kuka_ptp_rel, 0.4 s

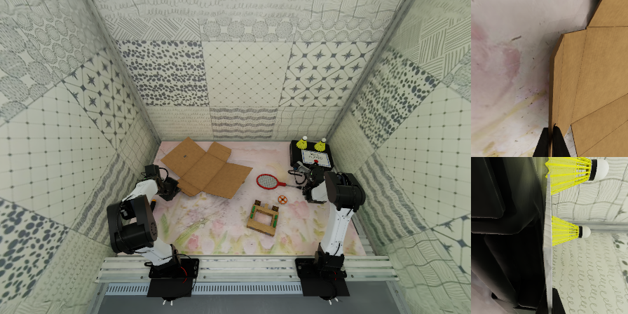R joints -6 124 45 72 19 -87, 497 -416 74, 89 -43 -12, 11 -5 99, 3. L joints 19 92 53 -31 25 -42, 342 348 56, 42 -30 -86, 72 -46 52, 5. Camera -94 53 859, 63 0 -77, 0 -100 0

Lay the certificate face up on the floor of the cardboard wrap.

R: PTP_REL {A1 -0.07, A2 -0.04, A3 -0.07, A4 0.08, A5 -0.10, A6 -0.11}
R: GRIP(0.0)
L: PTP_REL {A1 -12.17, A2 -7.32, A3 -7.82, A4 7.48, A5 -10.82, A6 -22.72}
L: GRIP(0.0)
